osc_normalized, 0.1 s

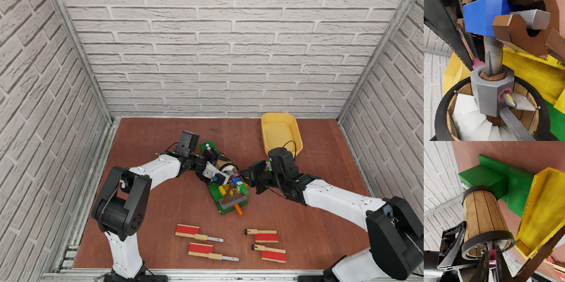R 332 -38 152, 47 69 -56, -62 -19 -76, 10. L 368 25 129, 17 -82 -55, -57 37 -74, 71. Camera -131 70 901, 63 0 -77, 0 -100 0

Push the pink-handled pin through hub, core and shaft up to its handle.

[0.007, -0.014, -0.003, 0.000, 0.000, 0.000, 1.00, 0.000, 0.000, 0.000, 0.000, 0.000, 0.000, 0.37]
